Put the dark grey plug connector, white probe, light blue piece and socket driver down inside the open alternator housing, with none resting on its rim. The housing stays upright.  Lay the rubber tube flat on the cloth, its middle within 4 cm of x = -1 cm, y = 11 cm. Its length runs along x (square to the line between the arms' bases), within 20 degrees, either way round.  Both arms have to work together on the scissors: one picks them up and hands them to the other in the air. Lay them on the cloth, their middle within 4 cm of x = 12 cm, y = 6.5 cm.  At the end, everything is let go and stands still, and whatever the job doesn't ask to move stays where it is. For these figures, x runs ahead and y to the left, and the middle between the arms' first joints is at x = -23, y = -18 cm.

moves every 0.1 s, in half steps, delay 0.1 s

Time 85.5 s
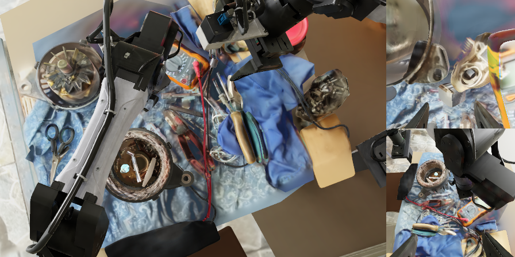C581 R511691309437572471459501591076 L473746310484598514580505559054

hold
L501514496
L504528495
L501528490
L500532483
L503530486
L503530486
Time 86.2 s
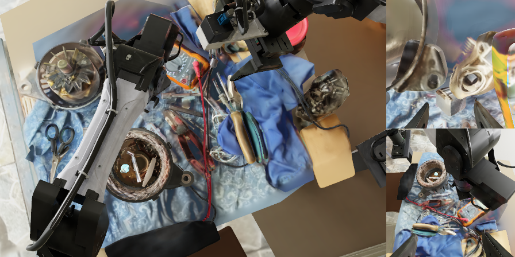C581 R511691309437572471459501591076 L473750310484598514580505560054

L502520488
L502518488496502499500
L502520488
L505524487
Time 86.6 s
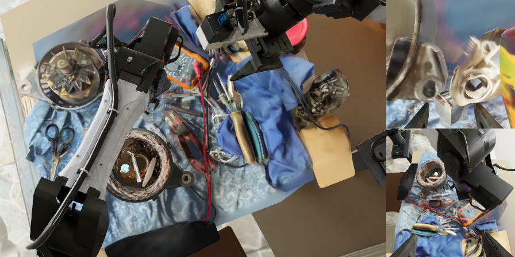C581 R511691309437572471459501591076 L473752310484598514580505560054

L503528486
L503526486
L503522484
L503518484
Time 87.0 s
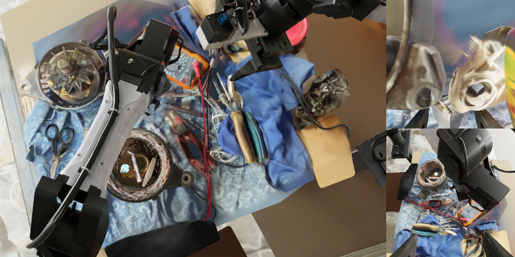C581 R511691309437572471459501591076 L473754310484598514580505560054

L503516486
L505514487
L505514487
L504508489
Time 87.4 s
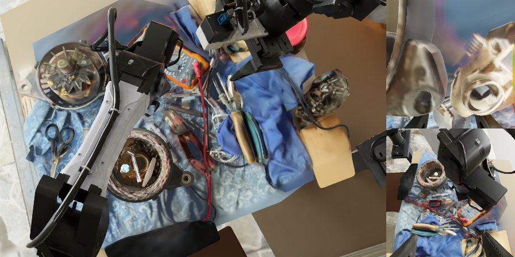C581 R511691309437572471459501591076 L472756309483598513580506560054

L504502495
L503500497
L503500497
L503500497499502497472
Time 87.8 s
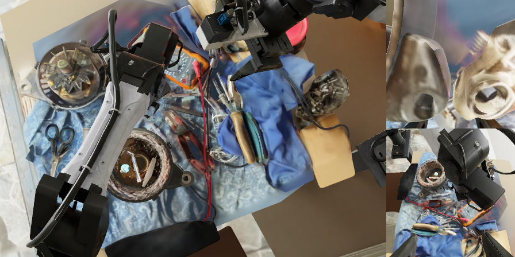C581 R511691309437572471459501591076 L472756309483598513580506560054

L503500497499502497472
L502500494498502499484
L504500495498502499484
L501500496498500499484
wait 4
L503464497498506499490
L506430494498510499490
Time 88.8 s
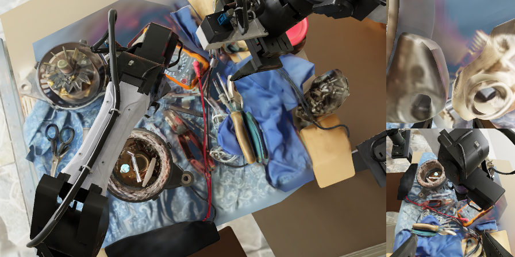C581 R511691309437572471459501591076 L472756308484598511580507560044

L510390495498526495490
L519354513506538489490
L521338505513546486490
L520336490518550483490
